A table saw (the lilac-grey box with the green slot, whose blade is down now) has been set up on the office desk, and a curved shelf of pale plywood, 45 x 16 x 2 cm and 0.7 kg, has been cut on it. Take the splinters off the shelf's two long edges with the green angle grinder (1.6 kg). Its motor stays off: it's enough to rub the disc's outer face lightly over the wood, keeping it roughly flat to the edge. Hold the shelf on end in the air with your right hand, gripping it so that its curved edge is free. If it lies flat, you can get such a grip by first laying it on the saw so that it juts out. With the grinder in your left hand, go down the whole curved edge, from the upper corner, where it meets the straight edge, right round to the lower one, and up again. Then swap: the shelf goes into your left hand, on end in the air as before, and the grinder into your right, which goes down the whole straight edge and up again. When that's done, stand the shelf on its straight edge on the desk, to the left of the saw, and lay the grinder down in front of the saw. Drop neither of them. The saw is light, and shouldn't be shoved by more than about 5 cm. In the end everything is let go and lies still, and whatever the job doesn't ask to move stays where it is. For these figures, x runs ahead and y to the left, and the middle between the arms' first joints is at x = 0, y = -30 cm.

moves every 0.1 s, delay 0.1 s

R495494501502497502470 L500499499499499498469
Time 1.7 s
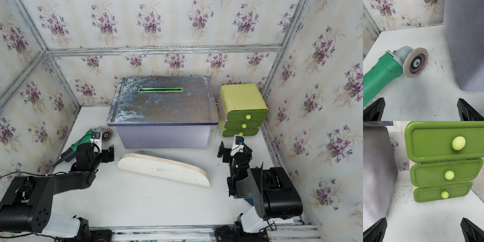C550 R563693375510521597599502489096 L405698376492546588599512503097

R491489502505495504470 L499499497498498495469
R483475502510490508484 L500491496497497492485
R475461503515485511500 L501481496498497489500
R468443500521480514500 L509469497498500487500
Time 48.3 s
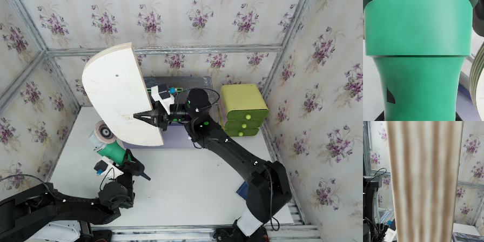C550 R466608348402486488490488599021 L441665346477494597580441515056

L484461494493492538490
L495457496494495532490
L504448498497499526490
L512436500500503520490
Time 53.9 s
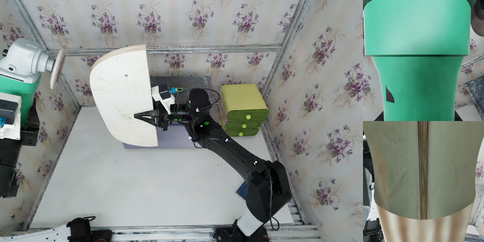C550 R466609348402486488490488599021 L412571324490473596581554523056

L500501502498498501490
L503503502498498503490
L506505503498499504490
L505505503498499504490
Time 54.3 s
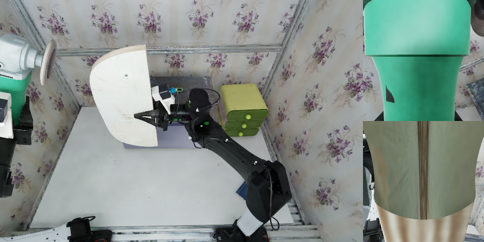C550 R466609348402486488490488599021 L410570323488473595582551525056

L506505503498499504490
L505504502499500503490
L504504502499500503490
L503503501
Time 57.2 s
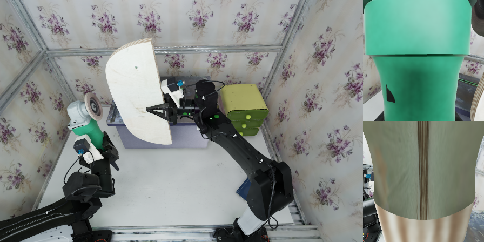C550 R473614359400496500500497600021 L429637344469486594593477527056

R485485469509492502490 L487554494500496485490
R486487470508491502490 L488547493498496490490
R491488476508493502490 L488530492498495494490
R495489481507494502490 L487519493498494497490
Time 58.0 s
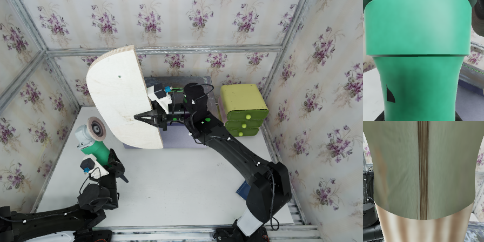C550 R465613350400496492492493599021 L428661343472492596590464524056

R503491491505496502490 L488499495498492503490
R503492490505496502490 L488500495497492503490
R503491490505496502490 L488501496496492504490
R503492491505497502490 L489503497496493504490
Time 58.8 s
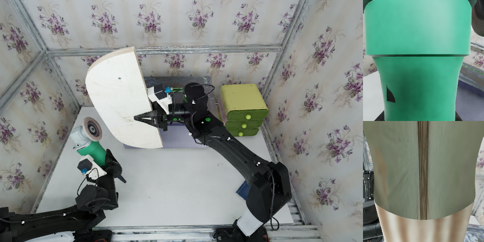C550 R465612349401496488489490599021 L425660342466492594589465530056

R502496498 L502501501
R501498499 L502501501
L502501501
L502501501
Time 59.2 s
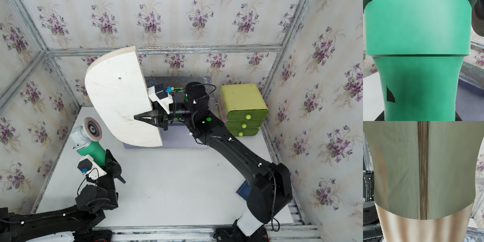C550 R466610348401495488489487599021 L425660341465493593589466531056

R500503501 L502501501
R500503501 L502501501
R500503501 L502500501
R500503501
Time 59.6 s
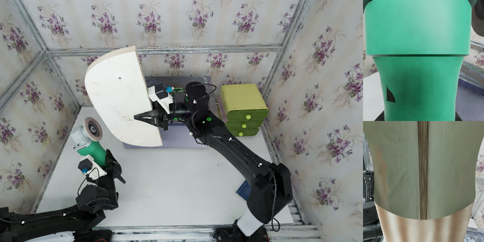C550 R466610348401495488489487599021 L425660342465493593589466531056

R500502501
R500502501
hold
hold
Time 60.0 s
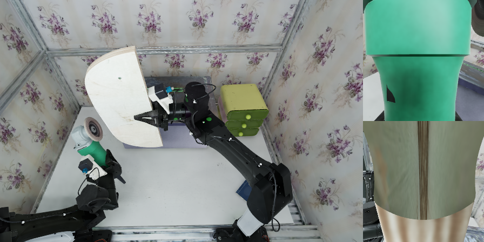C550 R466610348401496488489489599021 L425660342465493593589467531056

hold
L513498503502504498490
L524497506502507498490
L530495507501508501490
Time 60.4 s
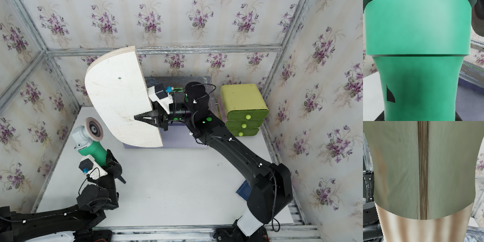C550 R466610348401496488489489599021 L426661342466493594590467530056

L532488507501508504490
L523472502503506504490
L513461498505503505490
R498503501 L507447495506502508490
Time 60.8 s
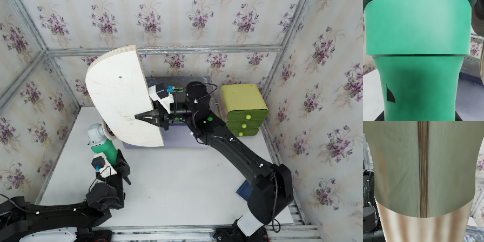C550 R467609348401495489490488599021 L434662344473494596594476525056

R496506503 L507436493506503511490
R494510504497499499490 L509423492507506511490
R493514505495499497490 L514415492508509512490
R493517505494499496490 L516414492508511513490
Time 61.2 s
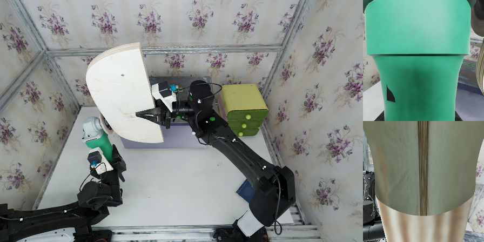C550 R468606347401492489491483598021 L432649342469490595594483529056

R493519506493499496490 L519417493507512515490
R494518505494499496490 L520421494505513521490
R496514505495500497490 L520423495504513525490
R498510502497500498490 L522423495503514531490
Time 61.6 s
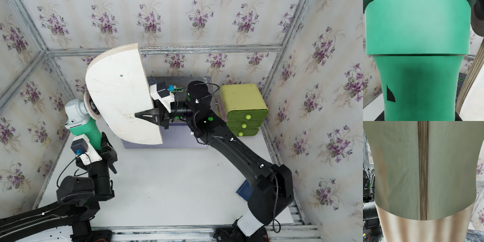C550 R467608348401494489490486599021 L429627339469487594594484529056

R499508501 L523422496503515534490
R499507500 L525425497501514540490
R499506499 L526429499500512544490
R499505499 L527431500499511549490
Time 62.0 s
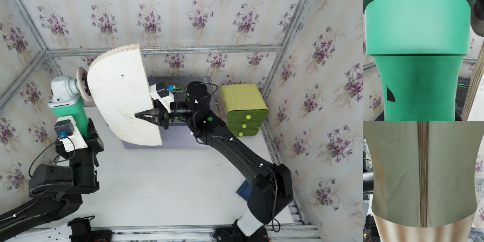C550 R466609349401494490491488599021 L426605337470485594595502531056

R499503499 L528433501499510552490
L529433501499510554490
R501497499 L533437503499509556490
R502495499 L538441505500508556490
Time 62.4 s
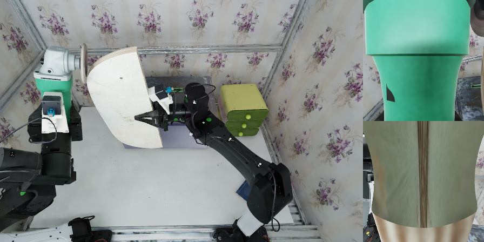C550 R466612348401496489490491599021 L423583335474482595587537531056

R502492499503500502490 L541444506501508555490
R502491499503500502490 L545445506504508552490
R502490498503500502490 L548445506506508549490
R502490498503500502490 L553448506509509543490
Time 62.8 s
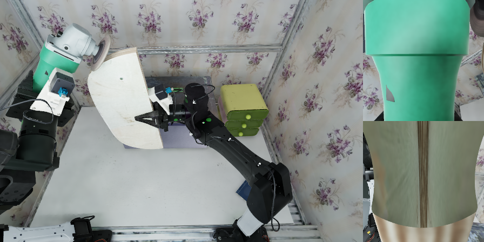C550 R466613349401497489490492599021 L427565335481477595561574530056

R502490498503500502490 L556450505510510538490
R501490498503500502490 L558453503512511531490
R501490497503500502490 L562455503514512527490
R501489497504500502490 L558460500515513520490
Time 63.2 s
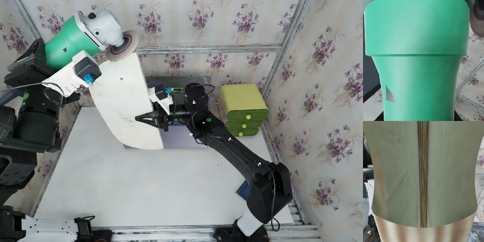C550 R466613349401497490490492599021 L439551338492469595532589531056

R501487496504500503490 L552463497515512514490
R502484494505500503490 L534465492514510505490
R503481493505500504490 L515463487514508497490
R504481494505499504490 L488461479514507488490
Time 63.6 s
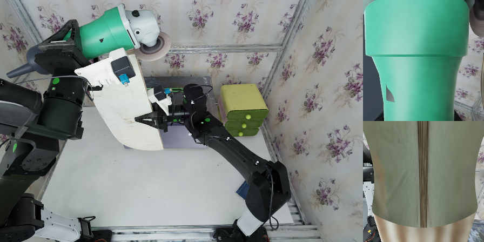C550 R465615350401498489489494599021 L456545340507464593512593535056

R506481496505500504490 L461454470515506478490
R507481497505501504490 L455452456513511468490
R507482497505501504490 L456450444512517459490
R506482497505500503490 L440463444506517458490
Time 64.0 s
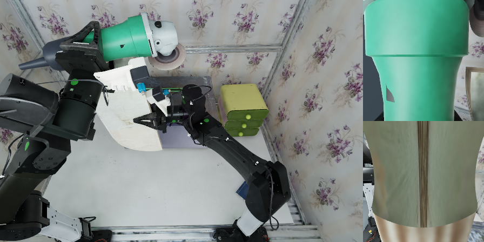C550 R464615349401498488488493599021 L464545338516464592506593536056

R506484497504500503490 L418477453501512460490
R506487497503500502490 L388504470492506454490
R505494498 L369524484483504444490
R503499499 L368544492481501435490
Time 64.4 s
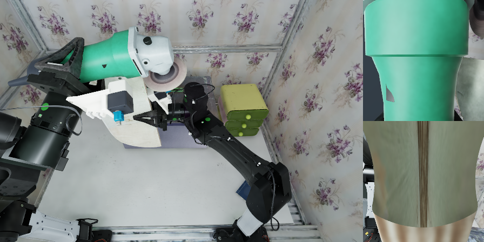C550 R465610348401495488489488599021 L458548325526464589521593532056

R500503501 L379557497482499431490
R499504502 L404558500488494439490
R499504502 L433556503492491451490
R499504502 L470533503497495466490
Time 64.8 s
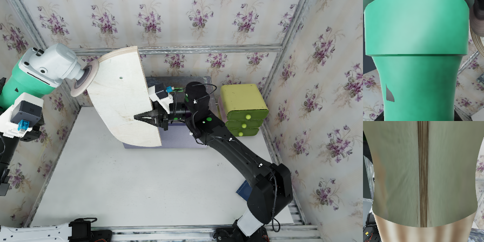C550 R466609347401495488488487599021 L416566322499472596560576523056

R499504502 L506516506501502480490
R499504502 L525505508502508489490
R499504502 L528500508504509493490
R499504502 L522497506504507493490
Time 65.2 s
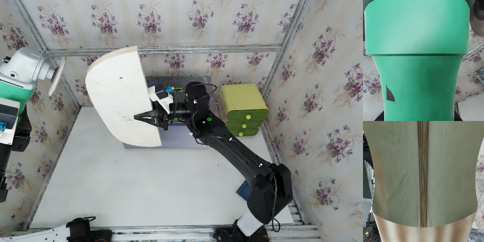C550 R466609347401495488488487599021 L407574322487477596570566525056

R499504502 L518494504505507492490
R499503502 L514493502505507492490
R499503502 L509492500505506492490
R499502502 L502492499504504493490
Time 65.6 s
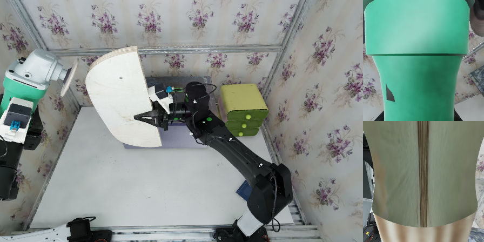C550 R466610347401495488488488599021 L413574324491477597572566523056

R499502501 L496493497503501494490
R499502501 L492495497502499495490
R499502501 L490496497501498496490
R499502501 L490498498500497498490
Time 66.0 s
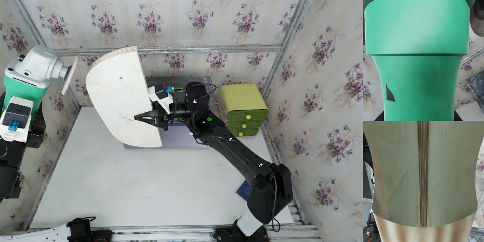C550 R466610347401495488488488599021 L415573324494474596576562522056

R499502501 L492500498
R499502501 L494500499
R499501501 L494500499
L495500500
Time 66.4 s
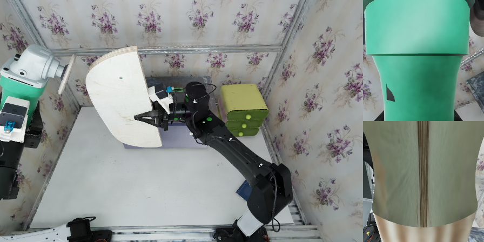C550 R466610347401495488488488599021 L414572324494473596576561522056

L496500500
L497500500
L497500500
R499501501 L497500500
hold
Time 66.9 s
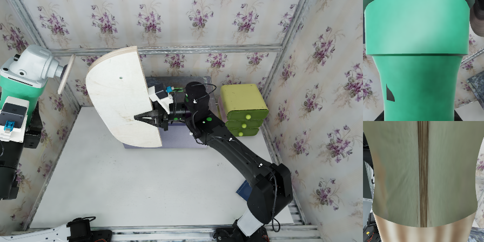C550 R466610347401495488488488599021 L413573324492474596576561523056

hold
hold
hold
hold
hold
